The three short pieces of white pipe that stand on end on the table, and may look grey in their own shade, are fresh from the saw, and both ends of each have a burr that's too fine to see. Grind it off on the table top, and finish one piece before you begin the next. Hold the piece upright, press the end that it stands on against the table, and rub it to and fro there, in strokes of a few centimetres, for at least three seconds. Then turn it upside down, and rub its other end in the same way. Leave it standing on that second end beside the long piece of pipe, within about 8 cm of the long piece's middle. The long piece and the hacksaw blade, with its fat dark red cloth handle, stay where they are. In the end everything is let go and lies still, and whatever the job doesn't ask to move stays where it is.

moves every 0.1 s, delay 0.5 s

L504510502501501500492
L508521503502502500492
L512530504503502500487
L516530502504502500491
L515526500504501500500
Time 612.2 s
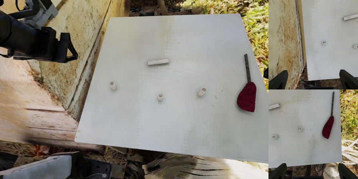C560 R580566292508589545598501481093 L447564317509590542599498484092

L515528501504500500491
L515529503504500500491
L514528502504500499495
L514529502504499499491
L514530503504500500491
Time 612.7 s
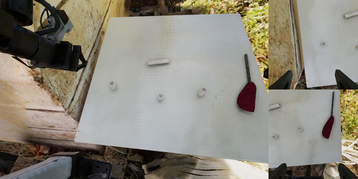C560 R580566292508589545598501481093 L452579319511590542598497481077

L514528503504500500500
L513529503504500500491
L513530503504500500491
L512529503503500500500
L510526502
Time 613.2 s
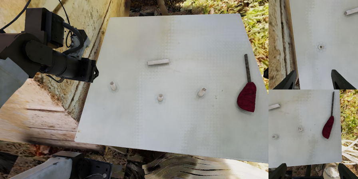C560 R580566292508589545598501481093 L458594321512588545598498478060

L509523503502499500500
L507521502
L506517502501500500500
L505512502
L504510502
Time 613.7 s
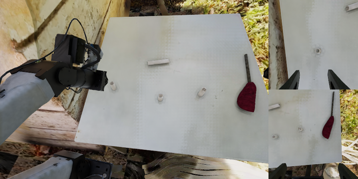C560 R580566292508589545598501481093 L463608323513586549597499476051

L504509501502500500500
L504509501
L504508501
L504508502501501500500
L504506502
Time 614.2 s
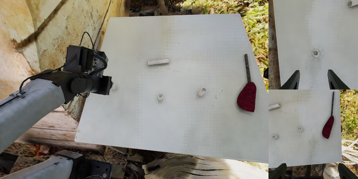C560 R580566292508589545598501481093 L465615324513586549597499476051

L503504501
L503501501
L503500501
L503499501
L503499501
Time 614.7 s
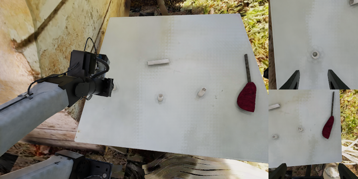C560 R580566292508589545598501481093 L465619324513585550597499476051

L503499501
hold
hold
hold
hold
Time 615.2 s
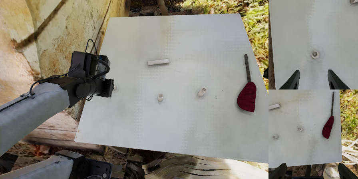C560 R580566292508589545598501481093 L466619324514585550597499476051

L502510506
L504517511
L503523510
L502519506
L502514505
L502511505
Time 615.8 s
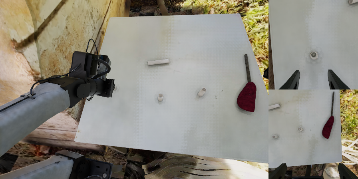C560 R580566292508589545598501481093 L467619325514584552597499475051

L501510505
L501510504
L501509503
L500507502
L500507502500500500487
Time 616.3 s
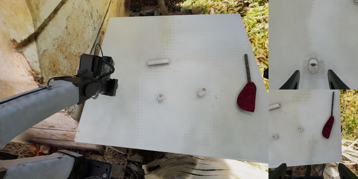C560 R580566292508589545598501481093 L468626329514585551597499474051

L501507503500500500487
L500506501499500500494
L500504500
hold
hold
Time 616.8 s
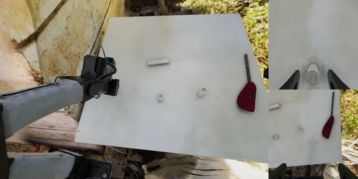C560 R580566292508589545598501481093 L469629331514584552597499474044

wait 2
L500500500500500500472
L500499500500500500472
L500499500500500500487
L500499501500500500493
L500499500500500500493
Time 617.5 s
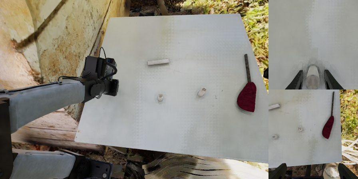C560 R580566292508589545598501481093 L469631331514585551597499474039

L500499501500500500493
L507505499500502498490
L512509497499504496490
L515512495498506496504
L515512490497506496490
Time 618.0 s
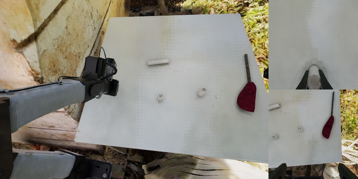C560 R580566292508589545598501481093 L469631331514585551597499474018

L516512488496506497493
L512512487495505498493
L512512486495505498493
L512512486495505498490
L513512486495506498490
L512512486495505498490
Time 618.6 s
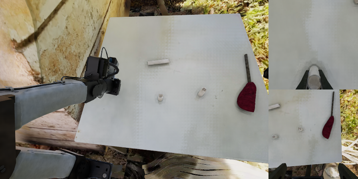C560 R580566292508589545598501481093 L472631333517583553596498471018

L513512485495506498490
L512512485495506499490
L510512486495505498490
L507512487494504498490
L506512487494503499490
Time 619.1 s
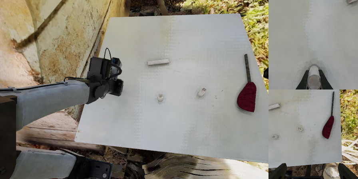C560 R580566292508589545598501481093 L475631332519583553595498469018

L506512487495503499490
L505512487495503499490
L505512487495503498490
L504512488494503498490
L504512488494503498490
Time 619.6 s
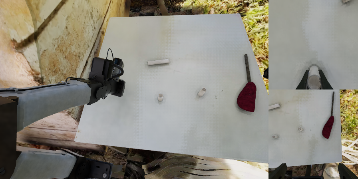C560 R580566292508589545598501481093 L477631332520582553594499466018

L492513492496498503490
L480514496498494507490
L477514497497493507490
L475514498497492507490
L473514498497492506490
L470514499497491506490
L467515499497490506490
L468514498496490506490
L467515497496490507490
L467514497496490507490
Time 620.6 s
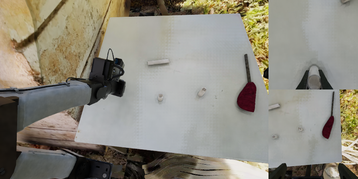C560 R580566292508589545598501481093 L477631332520582553594499466018

L485514492495496503490
L504515487494503499490
L507515486494504498490
L508515485494504498490
L511514484494505499490
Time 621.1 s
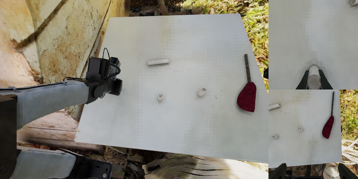C560 R580566292508589545598501481093 L473631334518582555596498471018

L514515483494506499490
L515515482493507499490
L515515482493507499490
L516514482493507498490
L518514481493508498490
L518514481493508498490
